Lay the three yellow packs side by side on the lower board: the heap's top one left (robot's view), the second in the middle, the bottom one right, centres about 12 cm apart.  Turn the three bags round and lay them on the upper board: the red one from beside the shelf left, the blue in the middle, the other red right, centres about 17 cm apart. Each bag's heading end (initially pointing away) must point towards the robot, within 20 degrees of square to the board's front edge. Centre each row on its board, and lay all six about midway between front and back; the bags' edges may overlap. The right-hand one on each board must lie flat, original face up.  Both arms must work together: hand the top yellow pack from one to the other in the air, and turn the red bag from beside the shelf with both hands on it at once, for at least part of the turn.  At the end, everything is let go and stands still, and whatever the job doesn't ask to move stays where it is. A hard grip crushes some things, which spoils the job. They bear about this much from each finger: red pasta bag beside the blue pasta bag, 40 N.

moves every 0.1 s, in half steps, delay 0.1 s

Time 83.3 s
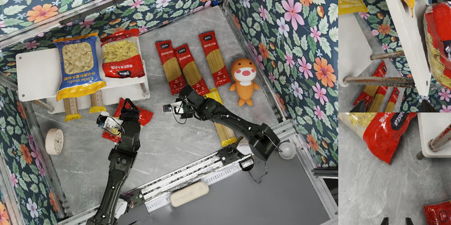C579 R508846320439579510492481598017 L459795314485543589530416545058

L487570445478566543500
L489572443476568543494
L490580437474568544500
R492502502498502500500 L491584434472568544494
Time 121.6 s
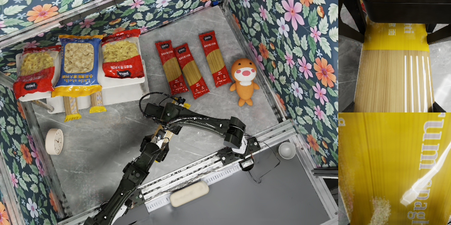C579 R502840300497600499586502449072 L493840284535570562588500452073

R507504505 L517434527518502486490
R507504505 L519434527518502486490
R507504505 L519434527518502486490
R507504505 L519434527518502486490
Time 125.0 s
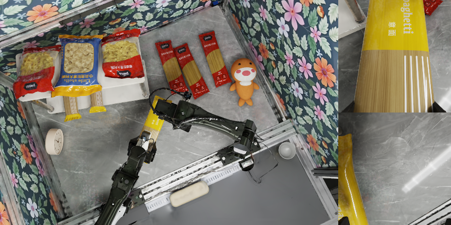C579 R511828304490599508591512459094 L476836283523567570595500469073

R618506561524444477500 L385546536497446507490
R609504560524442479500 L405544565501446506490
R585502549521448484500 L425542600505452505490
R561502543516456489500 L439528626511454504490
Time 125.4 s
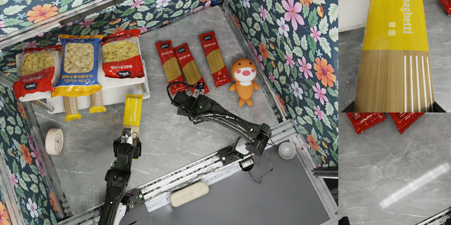C579 R531828314499598518598504481094 L458842287500571570600503496073

R527504525509468494500 L447506649519464502490
R505508513504478497500 L452484664529470501490
R493508503500486502500 L457478669533478500490
R490510500498492502500 L460486664529484501490
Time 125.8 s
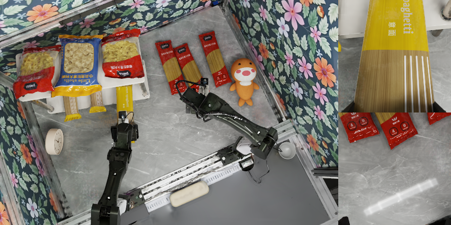C579 R538827318501597524600500495094 L452850307490574567599505510073

R491510498497494505500 L464498653521488502490
R491510498497496505500 L468508643516492501490
R491510498497496505500 L474518621514496499490
R491508498497498505500 L479526602512498500490
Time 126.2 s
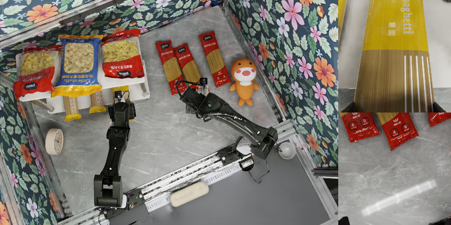C579 R537827319501597525600499497094 L447853331487570570599503516073

R491508498497498505500 L484532574510498498490
R491508498497498505500 L486536556510498498490
R493508497497498505500 L489530539510498498490
R491508496497498505500 L490522531510498498490
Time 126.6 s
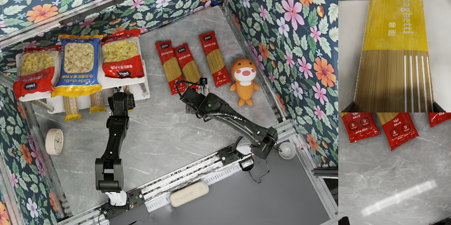C579 R537827319501597525600499498094 L446860341488571570599501516073

R491508496497498505500 L490504524510498500490
R491508496497498505500 L491496518510498500490
R493508497495498505500 L490496514511496502490
R493508497495498505500 L490496512509496502490
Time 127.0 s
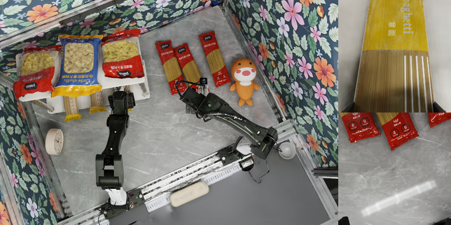C579 R537827319501597525600499498094 L446862343489570570599500515073

R493506495495498505500 L490496512509496502490
R493506495495498505500 L490496510509496502490
R493506495495500505500 L490496510509496502490
R493506495495500505500 L490496510509496502490
R493506495495500505500 L490496510509496502490
R493506495495500505500 L490498510509496502490
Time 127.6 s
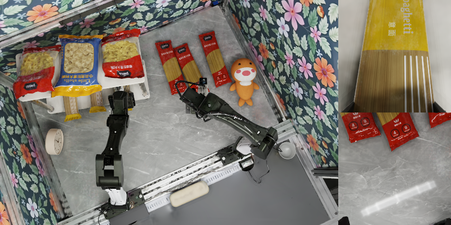C579 R537827319501597525600499498094 L446862343490570570599500515073

R493506495495500505500 L490498510509496502490
R493506495495500505500 L489502506505496503490
R495506497 L490504502
R495504497 L490506500
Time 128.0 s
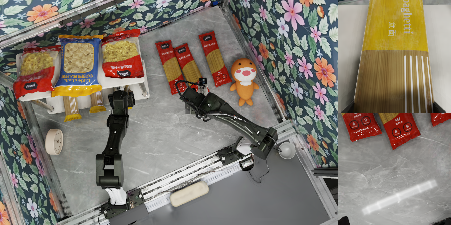C579 R537828319500597524600500498094 L446861345490568572599499515073

R498502498 L490504500
L490502500
L490504500
L490510500
L490514500
L490514500502496502523
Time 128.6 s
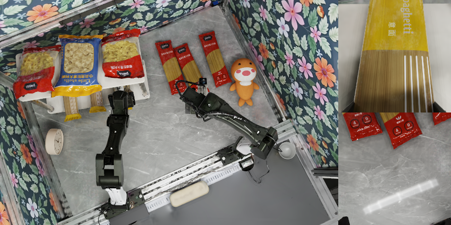C579 R537828319499597523600501498094 L446861345490568572599499515073

L490512500502496502523
L489512496500496502518
L491538475486496503500
L493556452476498503500
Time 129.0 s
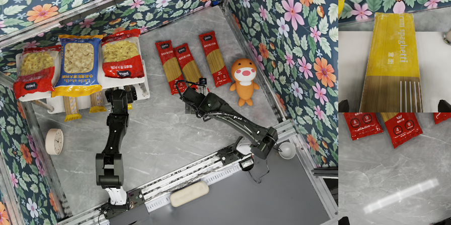C579 R536828318499597523600501498094 L446855350489558580599497515094

L495560440472498501500
L497550419470498502500
L501540400470498502500
L506534373468498502500
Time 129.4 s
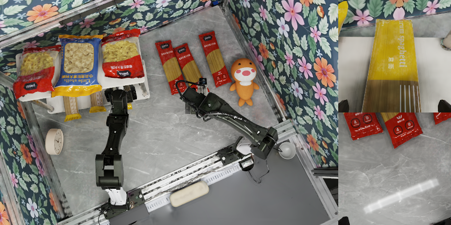C579 R537828318499597523600502498094 L446852350489556582599497515094

L509536356464498501500
L510546339460496502500
L516556330457498500500
L519566321457498500500
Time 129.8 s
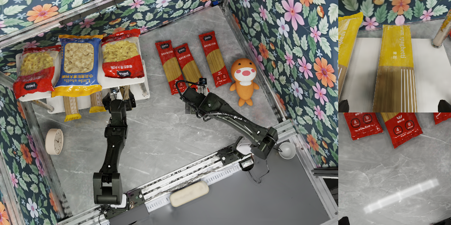C579 R537828318499597523600502498094 L446841337488553584599497516094

L518572317455496500500
L515576322456496502500
L512580329456496502500
L505590348454496503500
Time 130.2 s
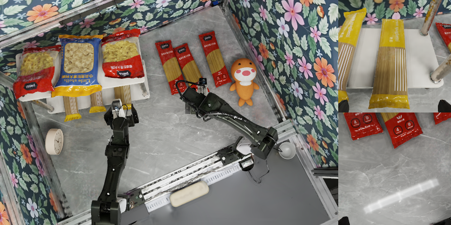C579 R537828318499597523600502498094 L451833318490552585599495514094

L499600366452494505500
L495610397450494505500
L490620416450494505500
L489622431450496505500
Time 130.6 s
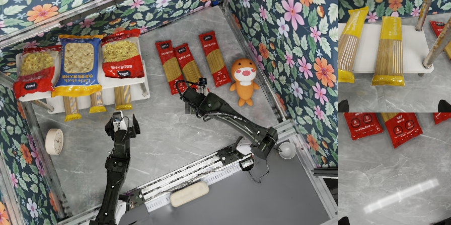C579 R537828318499597523600502498094 L453829307490551585599494515094

L490618435452496507500
L490614437454496507500
L490612439456496506500
L490612439456498506500
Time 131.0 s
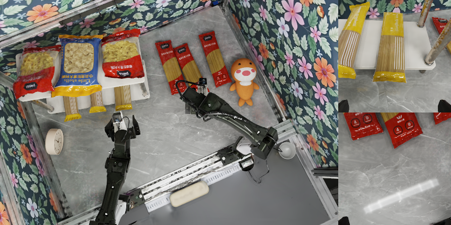C579 R537828318499597523600502498094 L452830307490553584599495516094

L491612441456498506500
L493612440456498506500
L493610440456498506500
L491610441456498506500
L491610441456498506500
L491610441456498506500
L493610440456498506500
L491610441456498506500
L491602445460498506500
L493590451464498505500
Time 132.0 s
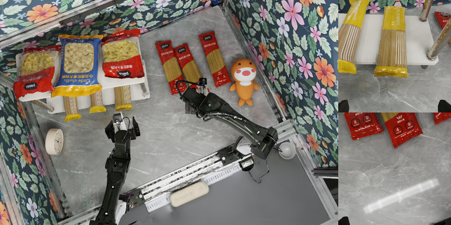C579 R537828318499597523600502498094 L452833305489556582599496516094

L493586451464498505500
L493584452464498505500
L493584452466498504500
L493582452466498504500
L493582452466498504500
L493582452466498504500
L493582452466498504500
L493582452466498504500
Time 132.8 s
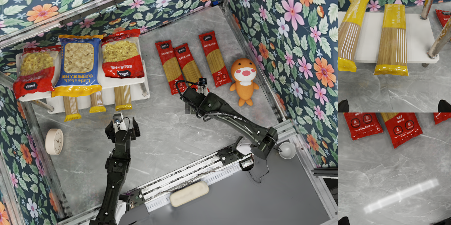C579 R537828318499597523600502498094 L452834305489557582599496516094

L494574456468498504500
L496556466474500505500
L497536476482500503500
L499528482486500503500
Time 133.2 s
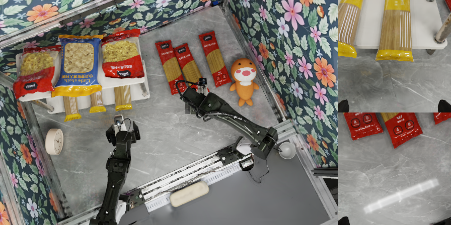C579 R537828318499597523600502498094 L452840301488563577599498517094

L497528482486500503500
L497526482486500503500
L497526482486500503500
L497526482486500503500
L497526484486500503500
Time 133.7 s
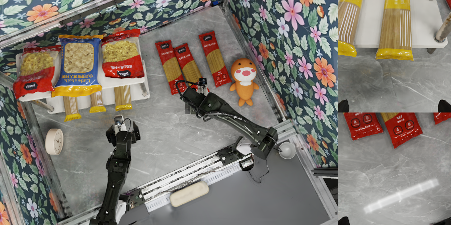C579 R537828318499597523600502498094 L452841301488564576599498517094

L497526484488500502500
L497522486490500502500
L498518488490500502500
L498516490492500502500
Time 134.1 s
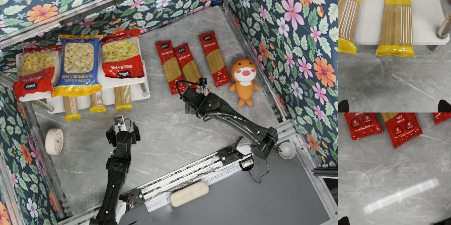C579 R537828318499597523600502498094 L452842300488565575599499517094

L498514490492500502500
L498514490492500502500
L498514490492500502500
L498514490492500502500
L498512492492500502500
L498512492492500502500
L499510494
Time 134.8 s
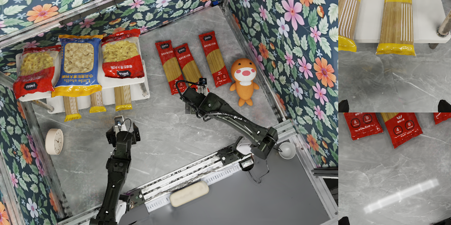C579 R537828318499597523600502498094 L451843300488566574599499517094

L499508494
L499506496
L499504496
hold
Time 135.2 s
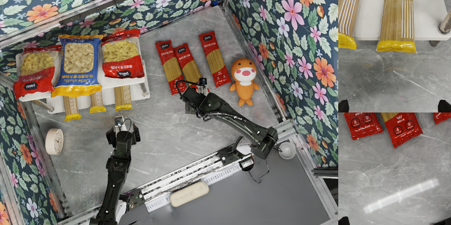C579 R537828318499597523600502498094 L451843299488567573599500517094

hold
hold
hold
hold
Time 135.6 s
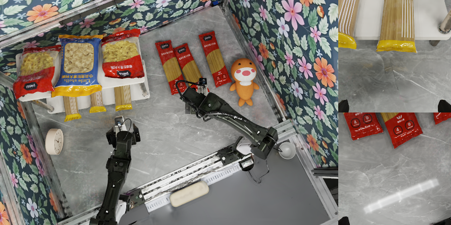C579 R537828318499597523600502498094 L451843299488567573599500517094

done
